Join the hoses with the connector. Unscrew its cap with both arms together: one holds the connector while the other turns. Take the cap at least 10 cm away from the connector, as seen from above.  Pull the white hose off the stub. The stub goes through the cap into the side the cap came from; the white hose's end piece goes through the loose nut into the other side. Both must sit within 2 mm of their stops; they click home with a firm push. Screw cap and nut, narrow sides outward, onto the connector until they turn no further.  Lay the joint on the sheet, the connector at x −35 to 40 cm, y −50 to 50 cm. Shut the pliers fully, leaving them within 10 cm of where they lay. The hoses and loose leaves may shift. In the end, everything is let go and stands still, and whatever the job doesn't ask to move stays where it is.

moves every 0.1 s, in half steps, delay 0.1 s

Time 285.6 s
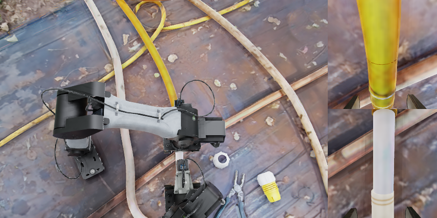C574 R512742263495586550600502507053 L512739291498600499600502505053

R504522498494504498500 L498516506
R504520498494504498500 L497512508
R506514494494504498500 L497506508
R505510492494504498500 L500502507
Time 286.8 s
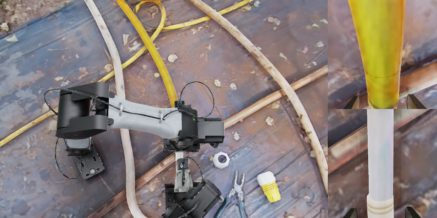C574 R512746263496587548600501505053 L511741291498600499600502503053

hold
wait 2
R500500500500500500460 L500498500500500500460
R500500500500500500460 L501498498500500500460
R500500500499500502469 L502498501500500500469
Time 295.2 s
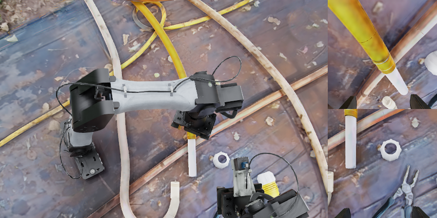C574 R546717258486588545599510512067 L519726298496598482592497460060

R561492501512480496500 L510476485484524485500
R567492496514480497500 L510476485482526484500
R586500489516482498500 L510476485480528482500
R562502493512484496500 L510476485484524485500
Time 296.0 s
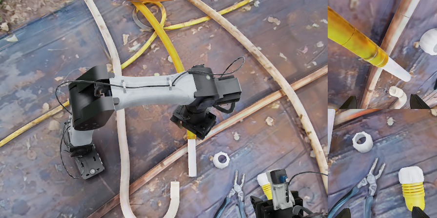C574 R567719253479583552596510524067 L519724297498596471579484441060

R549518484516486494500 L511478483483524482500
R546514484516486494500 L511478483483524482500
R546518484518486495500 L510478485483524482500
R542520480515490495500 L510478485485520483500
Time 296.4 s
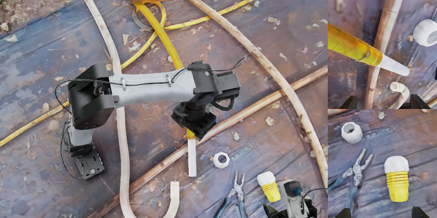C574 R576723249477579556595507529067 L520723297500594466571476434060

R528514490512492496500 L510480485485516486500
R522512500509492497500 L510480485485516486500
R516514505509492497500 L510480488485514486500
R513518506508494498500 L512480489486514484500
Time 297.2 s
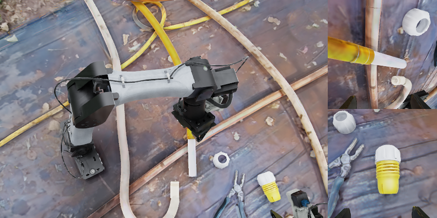C574 R581728246475575561594504534067 L520722296502591459559465427060

R514514504506498499500 L510484488489510488500
R509510504 L510484488489506491500
R507506504 L509486489491504492500
R505502503 L509486489492502495500
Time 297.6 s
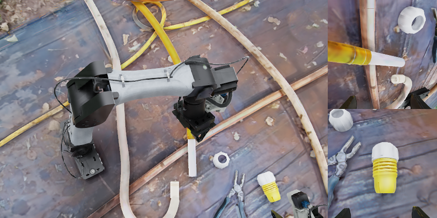C574 R582730246475575562594503534067 L520721296503590457555462425060

R505502503 L509486489492502495500
R505502503 L508488491493500496500
R503502502 L504494493
L502498497
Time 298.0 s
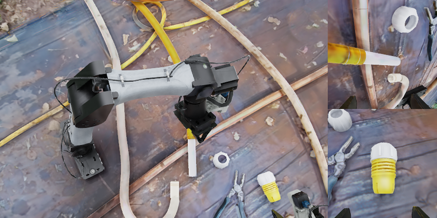C574 R583731246475574562594502535068 L521720295505589454553459426060

hold
hold
hold
hold
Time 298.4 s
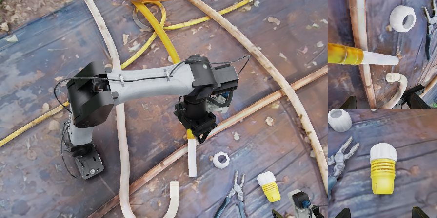C574 R583731246475574563594502535068 L522720294505588453553458426060

hold
R498512511
R495524523
R489538536
R474548543498502506500
R472534539497502508500
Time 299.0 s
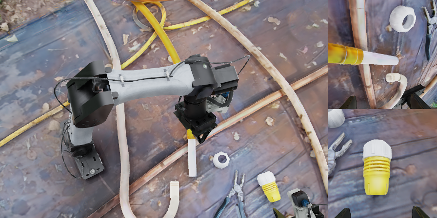C574 R585733247478574563594498535068 L522720294505588453553458426060

R472522536497502508500
R480514530
R479514529
R479508525
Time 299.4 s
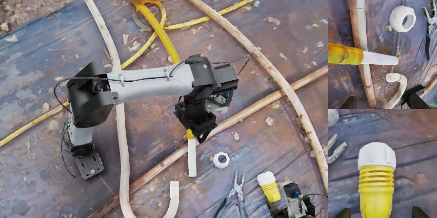C574 R582741253477574563594500535068 L522720294505588453553458426060

R480504523
R483500522
R481502521
R483500522
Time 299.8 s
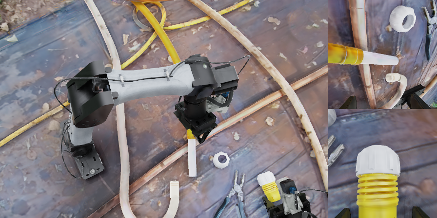C574 R581744255476574563594502534068 L522720294505588453553458426060

R482500520
R484500521
R485498516
R484492514
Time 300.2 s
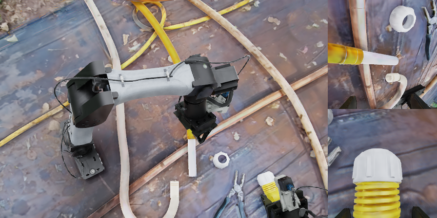C574 R580746257476574562594502534068 L522720294505588453553458427060

R486492510
R486492510
R488490511
R486490510
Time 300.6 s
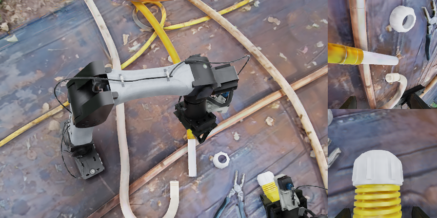C574 R580746257476574562594502534068 L522720294505588453553458427060

R492488509
R497486505
R501488503
R501490498
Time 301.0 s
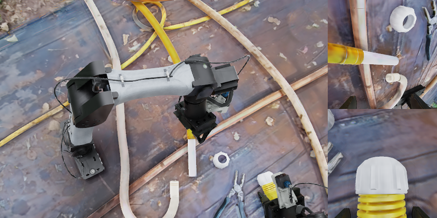C574 R579746258475574562594503534068 L522720294505588454553458426060

R501494498
hold
hold
hold
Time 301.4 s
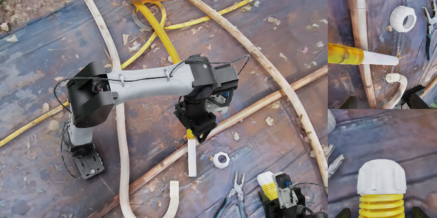C574 R579745258476574563594502534068 L522720294505588454553458426060

R501500498500500500460 L500498500498506496510
R501502498500500500460 L503496499497512491510
R501500498500500500460 L504492498492520483505
R501502498500500500460 L506488494486528477500
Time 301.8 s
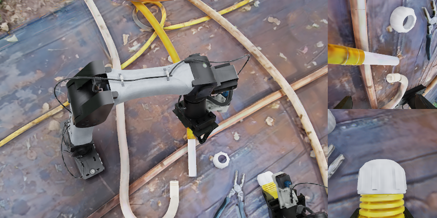C574 R579745258476574563594502534042 L522720295506588454551457425069

R503502499500500500460 L505484492484534470500
R501502498500500500460 L508482488480538465500
R501482498 L509480487479540463500
R500462500 L509478487480542461500
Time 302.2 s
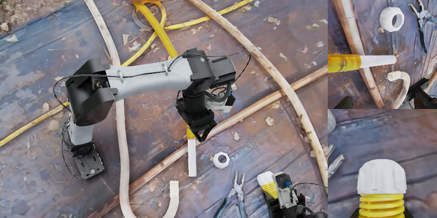C574 R579745258476574563594502534042 L522718296510585448535448422069

R496434509503500499490 L509476487481540459500
R499410521509500494490 L511474486481540456500
R505420522508500491490 L509480487484530466500
R489426538516500494490 L509480487486526467500
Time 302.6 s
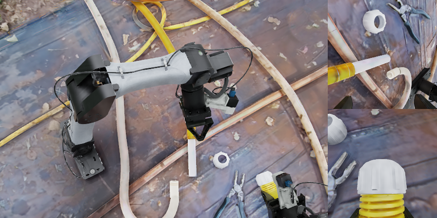C574 R576738258474574562594504534042 L523716296514579440512438422069

R472434551519500500490 L508480488487526465500
R463444550519502503490 L507480490487524468500
R451450554523500508490 L508480491487522468500
R441458555526500512490 L508480491486522467500
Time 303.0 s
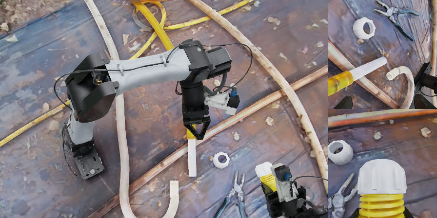C574 R573729265475570567594499535042 L524714296518574435494435424069

R435462556526500512490 L508478491486522467500
R426460555527500513490 L507478493487522465500
R421456551528498516490 L510476492489522462500
R422456547527498517490 L510474492489520462500
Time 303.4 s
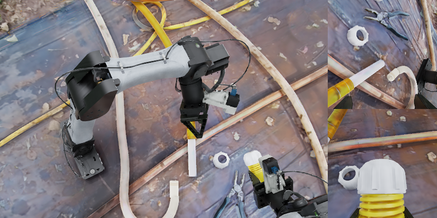C574 R563725272473561574593497536042 L525712296522569431479434428069

R421458541526496519490 L509474494489520462500
R414460537527496520490 L509474494489520462500
R417462532526496519490 L509474494489518462500
R422464525523494520490 L510476495491516463500
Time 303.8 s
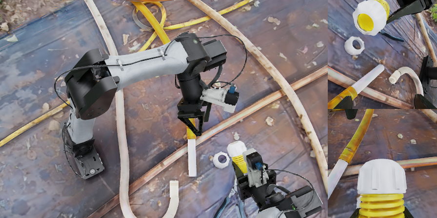C574 R551721278469551580592497538042 L526710297527563427463437432069

R432468520520494520490 L508476495490514467500
R444472516518496516490 L508480495491512473500
R454478513515496514490 L506482494492510476500
R460478510512496515490 L507482493493508478500
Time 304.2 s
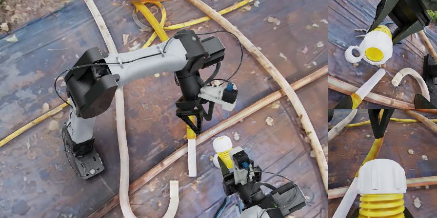C574 R541717281464542583591498540042 L527708298530559425451442435069

R467482510511496512490 L504484493493506481500
R473486509510498511490 L504486493492506483500
R476486508508498510490 L504486493493504486500
R481488504506498509490 L505482496493508478500
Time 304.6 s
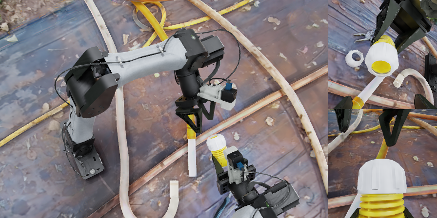C574 R537716282462538584591499541042 L527707298531557424446445437069

R486490503505498508490 L507478497492510471500
R491492503506498506490 L509476501491512466500
R491494503504498505490 L508478498492508471500
R491494503504498505490 L506484494493506478500
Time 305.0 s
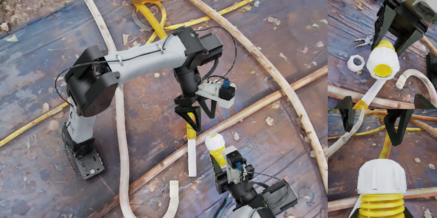C574 R536715282461537585591500542042 L527705299534553422439450439069

R492494502504498505490 L505486492493504486500
R493494503 L503488492492502490500
R494496501 L504490493494502491500
L503490492493502493500
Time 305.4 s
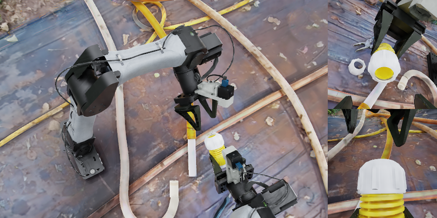C574 R536714282460535585591501542042 L528705299535551421435453440069

L502492494494502494500
L501496496
hold
hold
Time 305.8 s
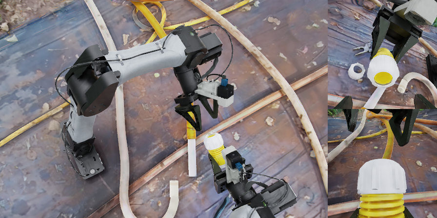C574 R535714283460534585591501542042 L528703298536548420433454442069

hold
hold
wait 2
L505510489
L509518475
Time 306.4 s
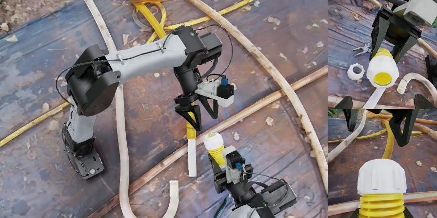C574 R535714283460534585591501542042 L528703298536547420433454442069

L511524464499498502500
L509520453
L506508454497498505500
L501492465
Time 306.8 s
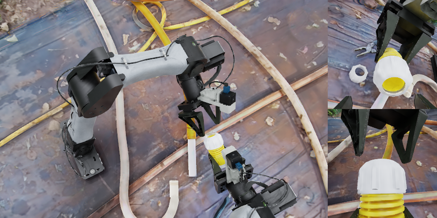C574 R535714283460534585591501542042 L531710295537548420433454442069

L500486471
L501484472
L502486471
L501488469
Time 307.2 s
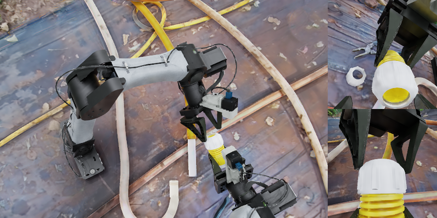C574 R535714283460534585591501542042 L532711292537548420435452441069

L501488472
L501486472
L499484476
L499482480
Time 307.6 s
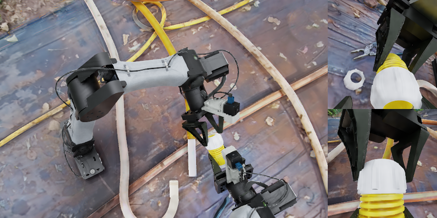C574 R535714283460534585591501542042 L533713290537548420435452441069

L496480483
L497480486
L497480486502502494500
L496480488502502494500
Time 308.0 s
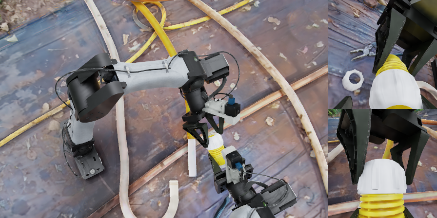C574 R535714283460534585591501542042 L533713289537548420436451441069

L498482489502500494500
L497490493
L498498496
hold
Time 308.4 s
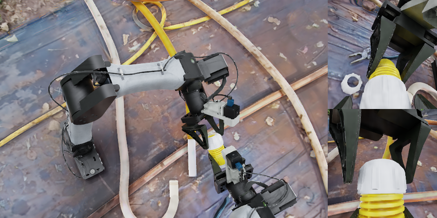C574 R535714283460534585591501542042 L533710288538547421434453441069

hold
hold
L500502500500502500460
L500502500500502500460
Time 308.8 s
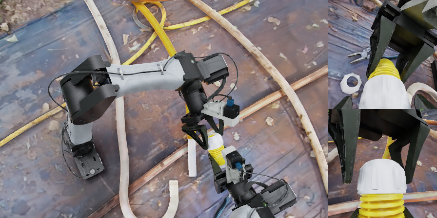C574 R535714283460534585591501542042 L533710288538547420435453441059

L500502500500502500460
L502500501500500500460
L502500501501500498460
L500500500500500500460
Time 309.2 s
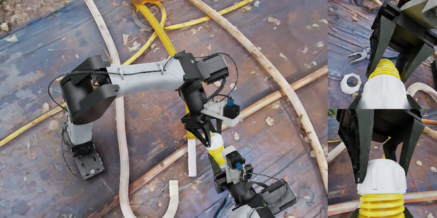C574 R535714283460534585591501542042 L533710288538547420434453441046

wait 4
L500502500483480537490
L500502500465458573490
L502500501451440604490
L500500500442430622490
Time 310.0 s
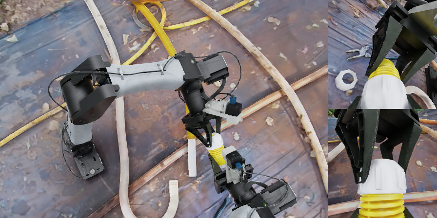C574 R535714282460534585591501542042 L533710288538547420449439439046

L502500501438426629490
L502500501437424633490
L502500501436422635490
L503500502436422635490
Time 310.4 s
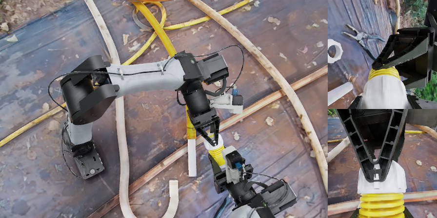C574 R535714282460534585591501542042 L533710287537547420516412456046

L501498506447436611490
L499496509458450587490
L499496509465456575490
L502496508465458573490
